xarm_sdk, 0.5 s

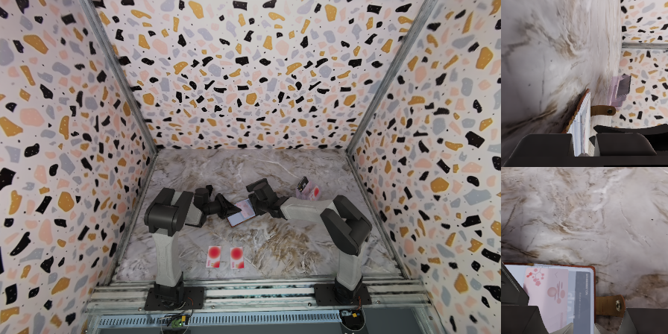R 350 -4 26, 60 35 -72, 49 -87 -2, 23. L 341 79 29, 41 -84 -36, 17 -31 93, 1. Camera -133 61 883, 66 -4 -75, -3 -100 3
right.set_servo_cartesian([349.6, -3.7, 25.8, -178.4, -43.7, 28.2])
right.set_gripper_position(269)
left.set_servo_cartesian([340.6, 79.0, 28.9, 110.8, 0.8, 26.1])
left.set_gripper_position(11)

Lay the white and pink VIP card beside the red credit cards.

right.set_servo_cartesian([343.0, -11.9, 16.8, -179.3, -41.3, 28.7])
right.set_gripper_position(270)
left.set_servo_cartesian([339.7, 79.8, 29.5, 110.6, 0.9, 25.8])
left.set_gripper_position(0)
